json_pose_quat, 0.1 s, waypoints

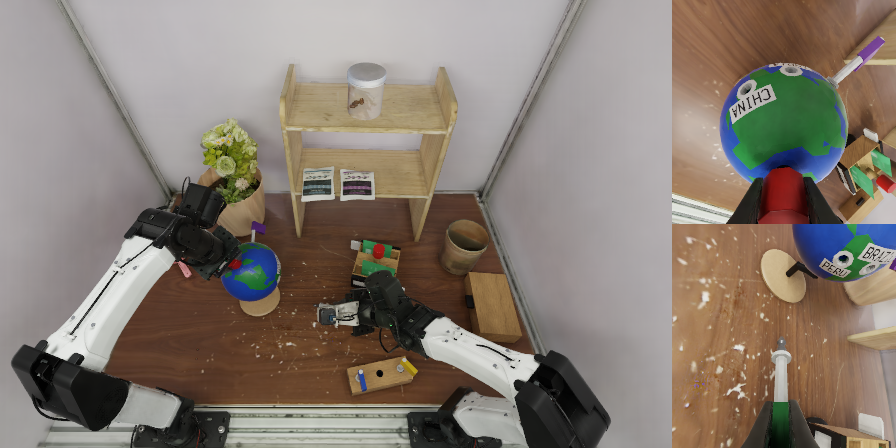R 244 -48 118, 42 66 -62, 82 1 57, 9. L 301 197 234, 33 -18 -92, 68 -64 37, 29. Camera -125 -42 883, 64 0 -77, 0 -100 0
{"right": {"position": [0.244, -0.048, 0.118], "rotation": [0.043, -0.554, -0.711, -0.431], "gripper": 0.009}, "left": {"position": [0.301, 0.197, 0.234], "rotation": [0.155, 0.897, 0.397, 0.117], "gripper": 0.029}}

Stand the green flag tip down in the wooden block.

{"right": {"position": [0.194, -0.108, 0.118], "rotation": [-0.034, -0.612, -0.753, -0.240], "gripper": 0.000}, "left": {"gripper": 0.014}}
